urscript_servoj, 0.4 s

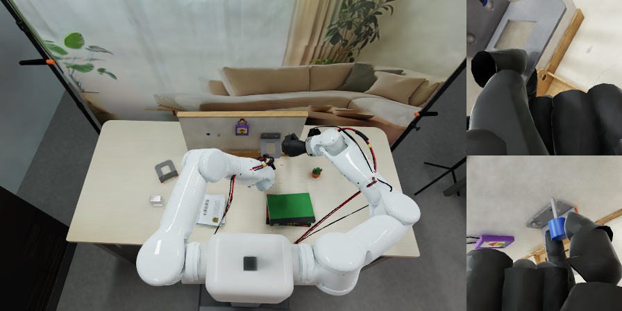R joints -27 -33 19 -85 -134 -22 -49, 567 -194 240, 68 -8 -73, 0 -99 11, 14, tips -2 -141 187, -2 -162 186, -20 -127 109, -5 -129 101, 11 -124 92. L joints -8 -106 55 -74 160 -35 31, 545 -91 161, 95 -32 -1, 0 1 -100, 1, tips -13 134 182, -20 145 177, -34 122 110, -15 126 104, -3 128 97. Camera -146 24 1277, 52 2 -85, 1 -100 -2
servoj([-0.4708, -0.5826, 0.3304, -1.4854, -2.3380, -0.3814, -0.8535]) # right
rq_move(217) # right
set_thumb([-0.002, -0.141, 0.187]) # right
set_index([-0.002, -0.162, 0.186]) # right
set_middle([-0.020, -0.127, 0.109]) # right
set_ring([-0.005, -0.129, 0.101]) # right
set_little([0.011, -0.124, 0.092]) # right
servoj([-0.1437, -1.8505, 0.9607, -1.2988, 2.7955, -0.6128, 0.5376]) # left
rq_move(253) # left
set_thumb([-0.013, 0.134, 0.182]) # left
set_index([-0.020, 0.145, 0.177]) # left
set_middle([-0.034, 0.122, 0.110]) # left
set_ring([-0.015, 0.126, 0.104]) # left
set_little([-0.003, 0.128, 0.097]) # left

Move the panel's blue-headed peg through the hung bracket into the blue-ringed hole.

servoj([-0.4913, -0.6950, 0.3055, -1.3916, -2.3623, -0.3570, -0.8174]) # right
rq_move(255) # right
servoj([-0.1434, -1.8508, 0.9609, -1.2988, 2.7948, -0.6140, 0.5371]) # left
rq_move(255) # left
